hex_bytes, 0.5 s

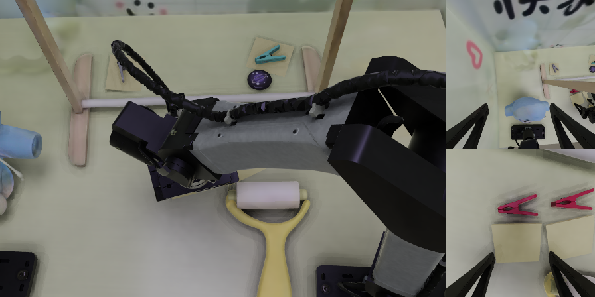R -55 676 272, -5 96 28, 97 -2 25, 82. L -420 381 394, 2 87 49, 100 1 -5, 93. Camera 703, -1 90 43, 100 1 0

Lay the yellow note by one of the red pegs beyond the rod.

7DA7FB8708008008001DD800800800800800800000
